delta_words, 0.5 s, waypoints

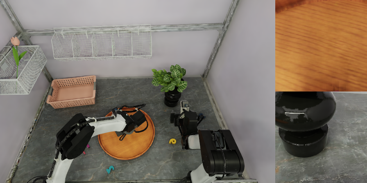R 233 795 511, 1 39 92, 100 -5 1, 94. L -117 856 457, -33 81 50, 85 1 53, 40. Camera 876, -1 76 64, 100 2 0

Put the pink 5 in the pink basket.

L left 10 up 48 away 3 tipnear 1 cw 1 close 6
